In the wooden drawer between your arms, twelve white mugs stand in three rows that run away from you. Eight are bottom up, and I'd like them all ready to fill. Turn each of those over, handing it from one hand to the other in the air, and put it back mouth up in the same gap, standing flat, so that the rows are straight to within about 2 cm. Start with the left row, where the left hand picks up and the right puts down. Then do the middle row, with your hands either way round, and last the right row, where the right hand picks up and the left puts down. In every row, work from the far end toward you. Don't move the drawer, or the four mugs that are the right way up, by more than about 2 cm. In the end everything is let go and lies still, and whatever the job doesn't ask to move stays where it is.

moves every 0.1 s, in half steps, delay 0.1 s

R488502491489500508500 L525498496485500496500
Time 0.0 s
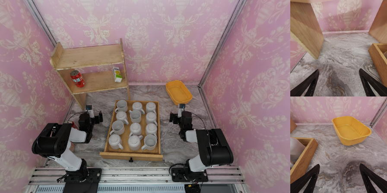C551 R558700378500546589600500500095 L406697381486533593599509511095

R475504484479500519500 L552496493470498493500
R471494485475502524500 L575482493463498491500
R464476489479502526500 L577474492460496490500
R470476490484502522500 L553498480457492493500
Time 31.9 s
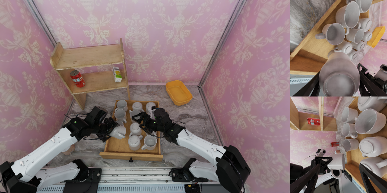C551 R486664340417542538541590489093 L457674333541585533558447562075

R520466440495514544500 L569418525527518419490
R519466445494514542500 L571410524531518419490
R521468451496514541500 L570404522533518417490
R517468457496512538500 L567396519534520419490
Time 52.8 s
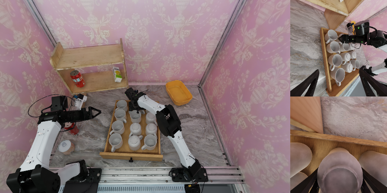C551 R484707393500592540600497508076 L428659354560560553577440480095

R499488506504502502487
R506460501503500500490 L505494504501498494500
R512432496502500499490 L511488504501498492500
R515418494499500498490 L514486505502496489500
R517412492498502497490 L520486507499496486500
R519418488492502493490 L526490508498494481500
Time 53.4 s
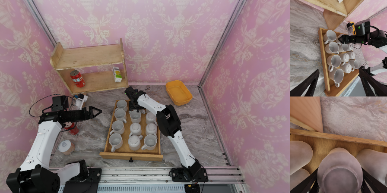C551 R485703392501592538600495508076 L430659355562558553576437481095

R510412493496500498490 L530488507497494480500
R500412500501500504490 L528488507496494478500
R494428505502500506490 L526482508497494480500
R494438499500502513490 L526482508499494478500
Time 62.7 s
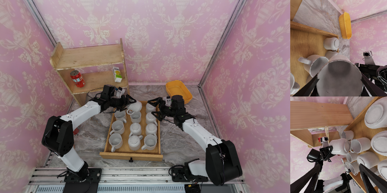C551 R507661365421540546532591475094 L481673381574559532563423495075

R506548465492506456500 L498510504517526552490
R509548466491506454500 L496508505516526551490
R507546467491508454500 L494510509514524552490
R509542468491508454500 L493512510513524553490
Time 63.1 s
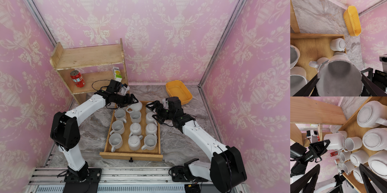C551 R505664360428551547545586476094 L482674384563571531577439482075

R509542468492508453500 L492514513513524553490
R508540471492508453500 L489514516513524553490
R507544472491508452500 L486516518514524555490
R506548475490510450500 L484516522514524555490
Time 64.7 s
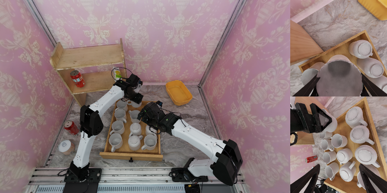C551 R498669349463577552580554476094 L485682398522590537586500450075

R508530494491506484500 L498504501
R510530497491506484500
R512530496491506484500 L496502498
R511530494489506486500 L496502498
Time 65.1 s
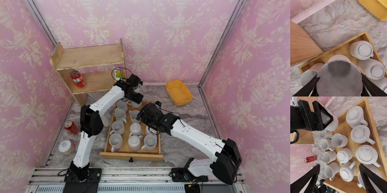C551 R497669349464577553581554476094 L485682399522590538586500450075

R509530496489504486500 L495502496
R509528496492504489500 L496500495
R509518496494502492500 L498498497
R506508495 L499494498
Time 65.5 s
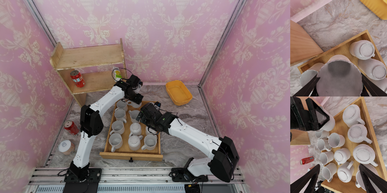C551 R498672349469581551583549473094 L485684398521590537587500450075

R503504498 L500490500
L500492500
L502492499
L500492500
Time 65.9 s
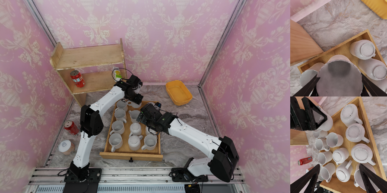C551 R498673348470582550584547472094 L485684398521590537587501450075

L500492500
L502492499
L500492500
L500492500
L500492500
L500492500
L500492500
L500492500
L500492500
L500492500
L500494500
L500492500
L500494500
L510482510511500494490
L517470520522500489490
L516498518520500490490
L514536515514500495490
L508572511
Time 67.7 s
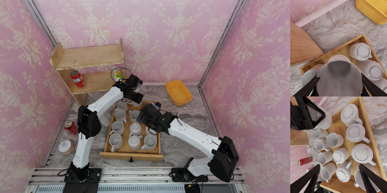C551 R498673349470581550584547472094 L486680399525586544587501450075

L503592508498498501490
L501582504
L503562508500500500490
L503568508497500502490
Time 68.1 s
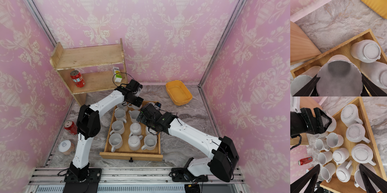C551 R498673349470581550584547472094 L485690398523588542587501450075

L501582504494500505490
L500578503492500506490
L497578500490500507490
L496572498490500507490
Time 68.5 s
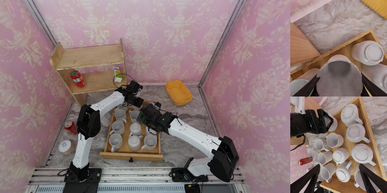C551 R498673349470581550584547473094 L486693399524587543587501450075

L496564498492500506490
L496562498492500506490
L496562498492500506490
L496556498492500506521
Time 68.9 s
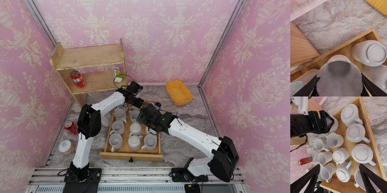C551 R498673349470581550584547473094 L486695399523588542587501450075

L496536498495500504521
R503508498500504487500 L490496487492498506515
R505516494499506476500 L479474473484496509500
R500518493499508466500 L484444472485498506500
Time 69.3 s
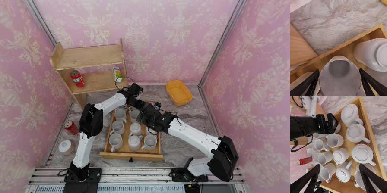C551 R498673349472582550585546473094 L486699399522589541587501450094

R498520491499508463500 L493420480488500501500
R505516494501510464500 L495428481490500500500
R506518495501510464500 L481430475488500497500
R503518498502508463500 L465436464484498492500
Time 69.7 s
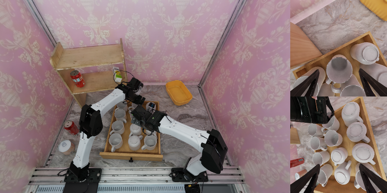C551 R493676348483585549591533474094 L486687400522588542587501451094

R499518498502508463500 L457432460482498489500
R493522500502506463500 L445412457482496483500
R491524502501506462500 L438396452485494481500
R491522504501506464500 L443398445487496480500
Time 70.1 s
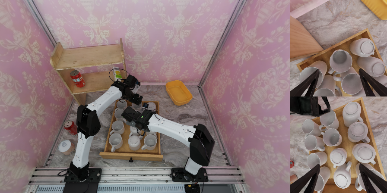C551 R487680348497587549595518474094 L480680396525590535588494453094

R488526507501506469500 L447404440486496478500
R488528511503506475500 L450420437483496478500
R488526511503506478500 L454436439481494479500
R494520509504504482500 L463450445482496483500
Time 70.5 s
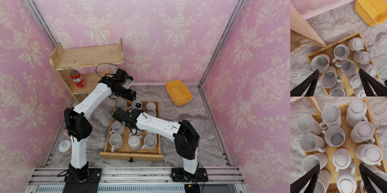C551 R481685350505587549596509474094 L472666392533587535588484456094

R507520502502504483500 L472452453488496487500
R519522498501504484500 L477456460492498489500
R520522497501506484500 L478456464494498489500
R522524496499504486500 L477456467496498488500
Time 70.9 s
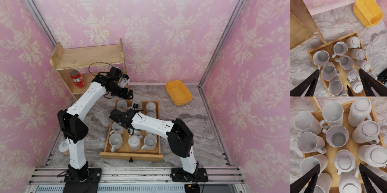C551 R479687351507587549597506475094 L470662390536587534588480457094

R522522496500504487500 L479460469496498491500
R522520496500504487500 L483464470496498491500
R524524495499504486500 L485468471496498491500
R525528493499504486500 L484466472496498491500
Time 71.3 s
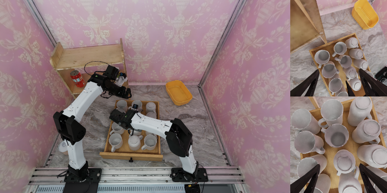C551 R479689351509587548597505474094 L468658389539585536588478458094

R525530493501504484500 L483466470497498492500
R525524493499504486500 L485470474495500494500
R524520495500504487500 L488476474495500494500
R522516496500504487500 L491480474494500495500
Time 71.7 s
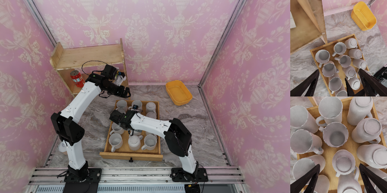C551 R480691351510587548597503474094 L467656388540584537588477459094

R522514496502504489500 L491480474495500496500
R522514496502504489500 L491480474495500496500
R522514496502504489500 L492480476496500495500
R519512495502504489500 L493480480
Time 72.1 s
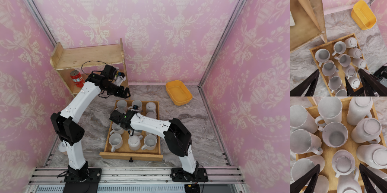C551 R480691351511587548597502474094 L466656387540585535588476459094

R515508496501502492500 L495486486
R510504497501502494500 L498498491
R508502497 L500508497
R504500499 L500510500
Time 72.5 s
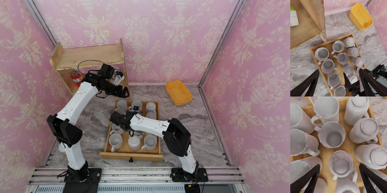C551 R482692351514586548596499473094 L465653385542584536587474459094

L501508502
L500506503
L500506503
L500506503
L500504503
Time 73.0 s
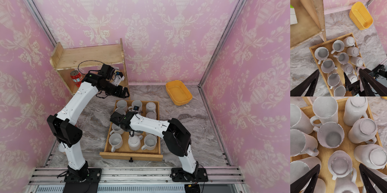C551 R482693351515586548596499472094 L465653385542584535587474459094

L501502504
hold
hold
hold
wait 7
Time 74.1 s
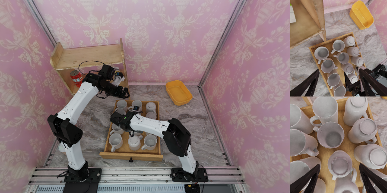C551 R482693351515586548596499472094 L465654385541584534587474459094

L501496502
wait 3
R493512500500500503500
R487524502502500506500
R490542503501500504500
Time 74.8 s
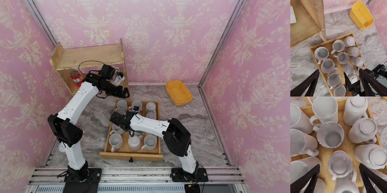C551 R483693351515586548596498472094 L465654385542584535587474459094

R491556502
R493558500500500503500
R493554500498500501500
R491538502
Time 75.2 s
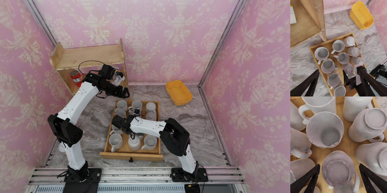C551 R484702350517586548596497472094 L466654385542584535587474459094

R491528502
R491516502
R491508502
R490504503
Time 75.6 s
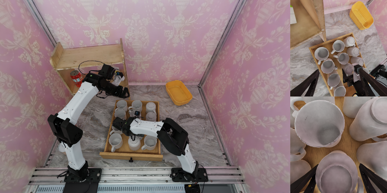C551 R484706350517586548596497472094 L466654385542584535587474459094

R491504502
R493504500
R493504500
R494504499498500501468
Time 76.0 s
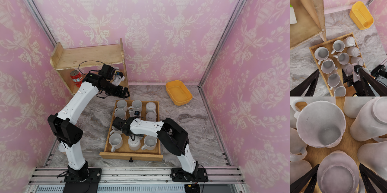C551 R483706350516586548596498472094 L465654385541584535587474459094

R496504498498500501468
R496500498498500501482
R499500498497500500486
R499500498497500500486
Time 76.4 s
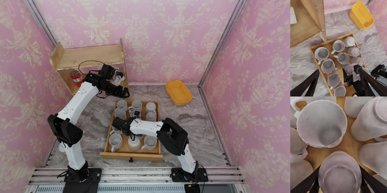C551 R483706350516586548596498472076 L465654385541584535587474459094

R499500498498500501486
R501470494496500498490 L500496493492496493500
R503442490493498498490 L499492486486492485500
R504438492 L499492486486492485500
R508416497 L493490480480490480500
R513400498503500498490 L489486476476486475500
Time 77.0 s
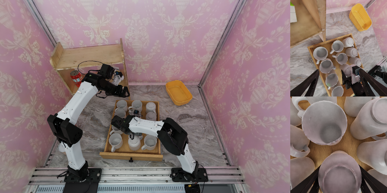C551 R482703349517589543596495473076 L466653385544583534588469463094

R513406500 L492486476480490480500
R500394507510500507490 L493482475480488477500
R494388512512500513490 L495478471479488476500
R486380515515500516490 L494476469479488476500
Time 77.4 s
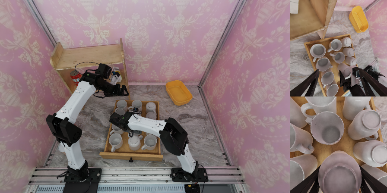C551 R482695348518589542596493473076 L464653384549582530587459472094

R485380514519502528490 L492474463475484471500
R492390506519502535490 L493472458472482466500
R502396506520504543490 L499470456469480463500
R506402511522508549490 L506470458470480460500
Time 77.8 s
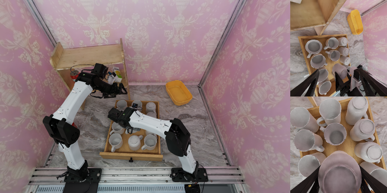C551 R480684349510589545596503473076 L463650382556578528583446485094

R502410516522508556490 L511474454470480460500
R499416518523508560490 L513476450467480460500
R497420522524510565490 L513476448467480460500
R494420525525510569490 L515474446466480458500
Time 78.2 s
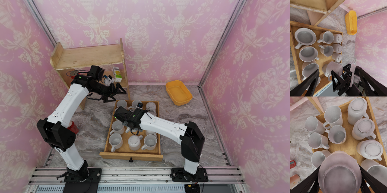C551 R482677347492587549593525471076 L464648375566571523572431505094

R489418526526508573490 L515476444464482459500
R489416528527508575490 L516476445464482459500
R487414530526508578490 L522476443465484461500
R486410531528508579490 L524476439465484461500
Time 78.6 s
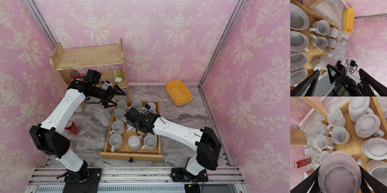C551 R485675347475582552584545470076 L466647368574564519560423522094

R485408529529508581490 L525476441465484461500
R486402528530506580490 L524476442465486461500
R486396528532506581490 L523478445464486462500
R487390530533506583490 L525480446464488462500
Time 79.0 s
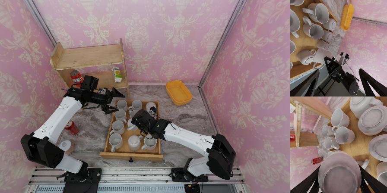C551 R487674347457571556568566469076 L467646360581555518545420541094

R489386528534508585490 L524484449463490465500
R489382526535508586490 L524486449466490465500
R491376522536506588490 L523492455469492469500
R494368522536506588490 L523496455471494472500
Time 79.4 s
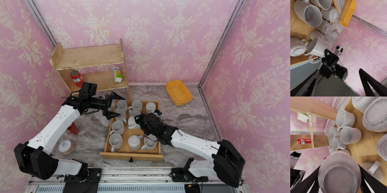C551 R488673348443555561547582469076 L470646353587546517529423557094

R493368520535506586490 L523504465475496477500
R492368519534506585490 L524512469478498481500
R494374515532506571490 L519510478483500488500
R495386514529506558490 L512512483487502492500
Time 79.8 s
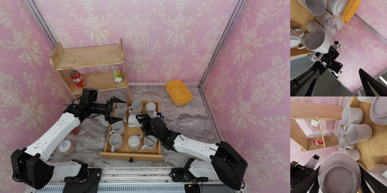C551 R488670349433535565521594472076 L473648348590540515519430568094

R498400511525504546490 L508512487491502494500
R499418508523504537490 L505520486490504497500
R501430504520504533490 L506526485489504498500
R501436504520504530490 L506524485490504500500
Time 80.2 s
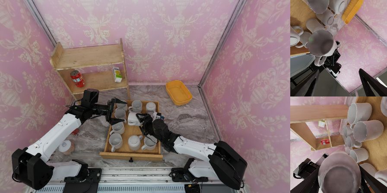C551 R488667349431527567512596473076 L474649348591539516518431570094

R502436503520504530490 L506530485488504501500
R504434505520504530490 L506530488488504501500
R502428506521504527490 L504528489490504500500
R500422507521504527490 L503524490491504502500
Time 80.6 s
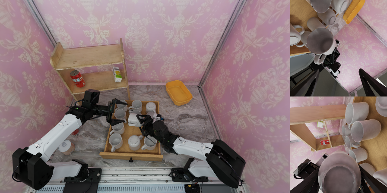C551 R488670349430527567509595472076 L474651348591540514518433572094

R500420507522504526490 L503520490493504500500
R500422507522504526490 L503518490493504500500
R502424506521504524490 L503516490494504499500
R502428506520504523490 L503516490494504499500
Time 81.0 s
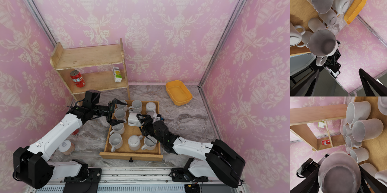C551 R488668349430524567507596473076 L474652348590540514518434573094

R502438503517502520490 L503510490
R501446502515502516490 L504502495
R500458500512500513490 L502498496
R500474500508500507490
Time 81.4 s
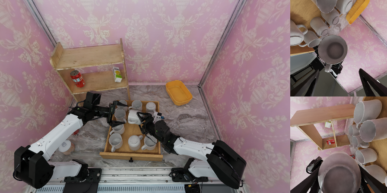C551 R488661350430514570499598480076 L475654347591541512519435574094

R500490500
hold
hold
hold
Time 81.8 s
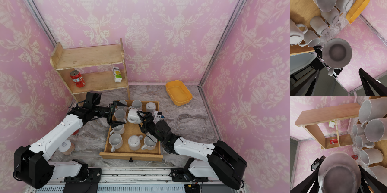C551 R488659350429511570498598482076 L475653346591540511520435574094

R500504500
R499504498
hold
hold
R500504500
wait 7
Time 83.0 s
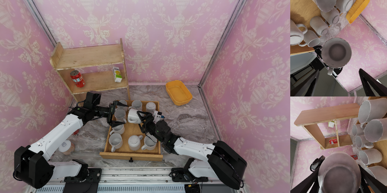C551 R488660350430512570498598481076 L475653346591540511520435574094

hold
hold
L513504508501496502500
L525508516503492500500
L540526520501494502500
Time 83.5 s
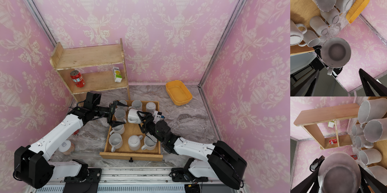C551 R488660350430513570499598481076 L476654346591540511519435574094

L545540526500494503500
L543546530496494505500
L539544528496494505500
L528530524500494503500
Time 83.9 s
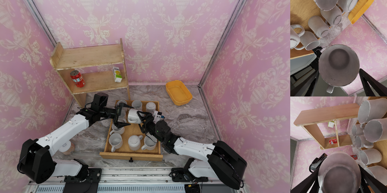C551 R488660350430513570499598481076 L483660348591541510521437575094

L520524517500494503500
L511514514
L506508511
L503506510
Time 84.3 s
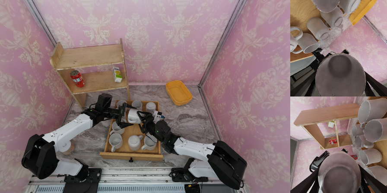C551 R488660350430512570499598481076 L486663349590542510521437575094

L502506509
L500506507
L500508507
L502506506498498501468
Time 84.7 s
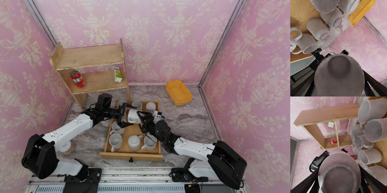C551 R488660350430512570499598481076 L486663350590542511520437575094

L501506504500498500468
L501502502500500500483
L501502502500500500486
L500500503500500500486
